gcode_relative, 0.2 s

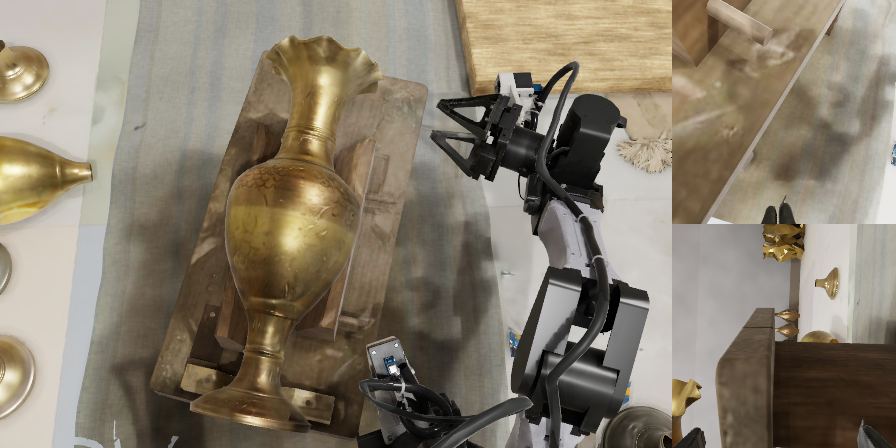R 536 -174 225, 43 90 -3, 3 -5 -100, 71. L 165 -86 241, 70 11 -70, 28 -95 13, 0. Camera 4 -3 970, 45 -3 -89, -1 -100 3

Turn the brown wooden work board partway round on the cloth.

T1 G91 G1 X1.6 Y0.0 Z-0.2 A0.4 B0.0 C0.5 S69.8
T2 G91 G1 X0.3 Y0.5 Z-6.9 A0.3 B0.0 C0.9 S0.0
